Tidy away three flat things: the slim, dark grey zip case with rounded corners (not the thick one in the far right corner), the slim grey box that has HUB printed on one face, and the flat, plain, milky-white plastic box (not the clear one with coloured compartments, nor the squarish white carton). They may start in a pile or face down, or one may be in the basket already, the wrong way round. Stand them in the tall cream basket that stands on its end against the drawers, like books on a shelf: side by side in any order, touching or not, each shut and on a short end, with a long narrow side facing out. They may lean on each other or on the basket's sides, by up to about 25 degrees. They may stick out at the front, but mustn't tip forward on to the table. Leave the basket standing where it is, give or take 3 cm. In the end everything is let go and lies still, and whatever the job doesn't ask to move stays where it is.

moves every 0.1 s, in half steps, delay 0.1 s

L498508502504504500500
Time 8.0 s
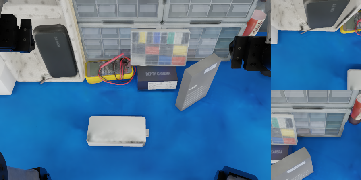C554 R568598354499553585600502500092 L430598352501587550600498502092

L496516504508506498500
L491534511518514495500
L491540519532522492500
L492542529543532489500
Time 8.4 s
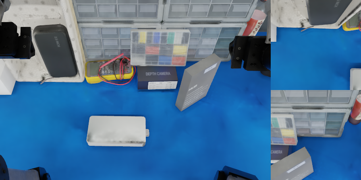C554 R568598354499553585600502500092 L428604352502587549600496502092

L494538540551540489500
L497536550558544490500
L499534552560546490500
L499530556562548492500
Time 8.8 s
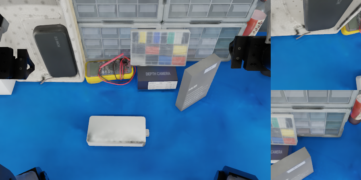C554 R568598354499553585600502500092 L424618353514579560599489491092

L496522560566548492500
L494520568566548494500
L492526573564548492500
L492526573560546492500
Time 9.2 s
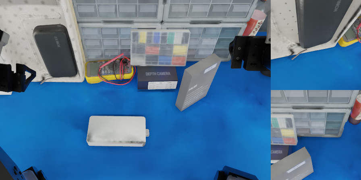C554 R568598354499553585600502500092 L422628360530563572595487472092

L492518565558542492500
L495504552552536495500
L498498540546532497495
L502494532540528498495
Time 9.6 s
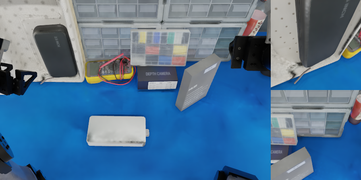C554 R568598354499553585600502500092 L418636369543547577589489456091

L503498524534524496500
L503502518528520494500
L505500514524518493500
L506498508520516493500
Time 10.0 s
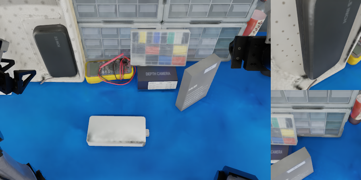C554 R568598354499553585600502500092 L417638373549538578586495448088

L506500506518514493500
L506500506516514493500
L504504506516514493500
L506502504514514493500
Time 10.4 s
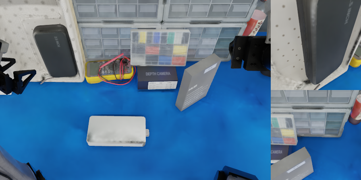C554 R568598354499553585600502500092 L417639375553533578584497445088

L506496502512512493500
L506488500512510495500
L506486500510508495500
L504488498510508495500
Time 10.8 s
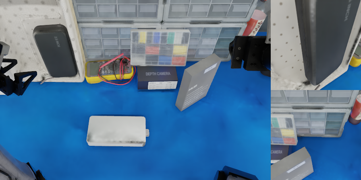C554 R568598354499553585600502500092 L417641375555531578582497443088

L506488498508506494500
L504490498506506494500
L504492500504504496500
L502496500
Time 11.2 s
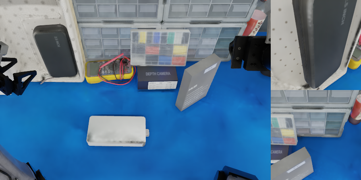C554 R568598354499553585600502500092 L417640375557528577581498441088

hold
hold
hold
hold
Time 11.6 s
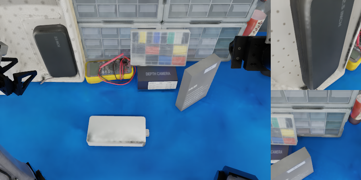C554 R568598354499553585600502500092 L418639375558527577580497440087

L505502510502500500500
L511504517502502500500
L526510534506506496500
L541518548505510492500
L551520555505512490500
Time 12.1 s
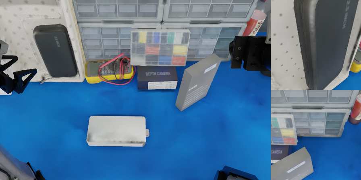C554 R568598354499553585600502500092 L418640378559525577580500439087

L553518551505510490500
L547510543503506492500
L540506536504502494500
L536508534
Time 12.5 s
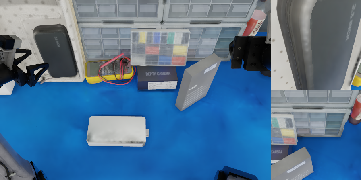C554 R568598354499553585600502500092 L425642387565520574575499434087

L534512532500498496500
L525516522496494496500
L521516523496494496500
L517514523496492498500
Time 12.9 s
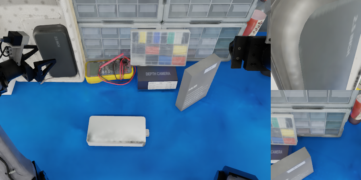C554 R568598354499553585600502500092 L430641391567517572573500432087

L517518521496492498500
L515516517496492498500
L511512515496492498500
L507512512496492498494
